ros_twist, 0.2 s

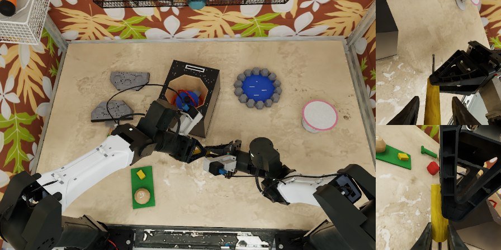R 254 -14 93, 36 88 -32, 78 -10 62, 19. L 250 18 123, 6 -70 -71, -52 -63 57, 46. Camera 3 0 866, 40 6 -91, 3 -100 -5

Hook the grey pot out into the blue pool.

right_twist: {linear: {x: 0.000, y: 0.000, z: 0.000}, angular: {x: 0.00, y: 0.00, z: 0.00}}
right_gripper: {position: 0.000}
left_twist: {linear: {x: 0.002, y: -0.001, z: 0.002}, angular: {x: 0.00, y: 0.00, z: 0.00}}
left_gripper: {position: 0.045}
